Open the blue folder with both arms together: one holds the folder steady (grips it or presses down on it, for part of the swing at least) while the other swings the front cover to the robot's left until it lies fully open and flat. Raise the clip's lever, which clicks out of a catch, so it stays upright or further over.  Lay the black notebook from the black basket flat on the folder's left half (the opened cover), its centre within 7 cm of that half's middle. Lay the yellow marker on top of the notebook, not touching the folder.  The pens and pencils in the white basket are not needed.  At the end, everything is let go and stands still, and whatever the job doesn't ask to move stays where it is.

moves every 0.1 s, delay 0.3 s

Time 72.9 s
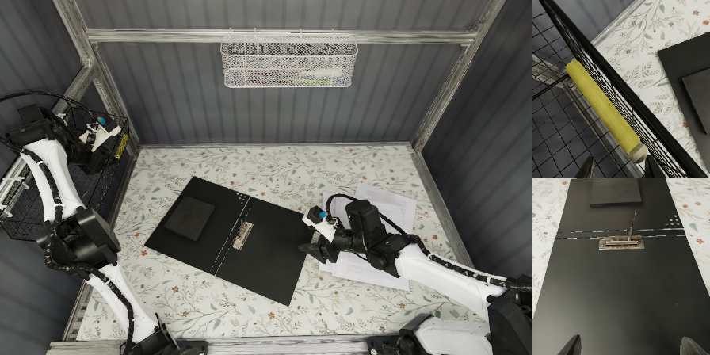C551 R526683345425556534542500591068 L390651394523576561577525441037

L474490504508486502500
L472490504508486503500
L472490505508487504500
L469489505508486505500
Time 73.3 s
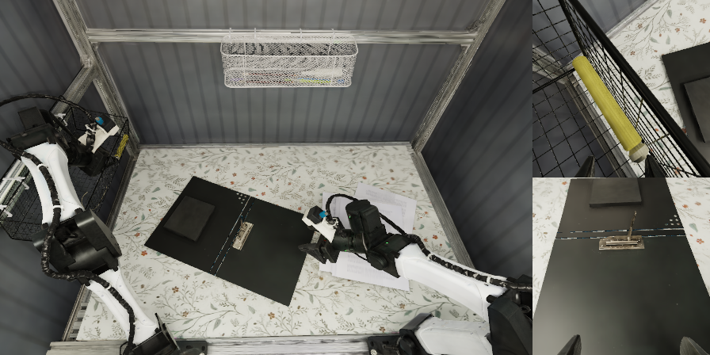C551 R526683345425556534542500591068 L390651393521574564582523447037

L466489506508485505500
L463488506509484506500
L461488507509483507500
L462488507509485508500
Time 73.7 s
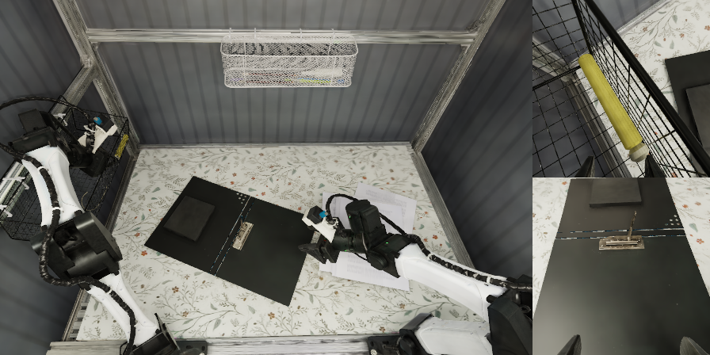C551 R526683345425556534542500591068 L390651393519573566585521452037

L463488508508487509500
L464488508508489510500
L464489508508489511500
L464489508508489511500
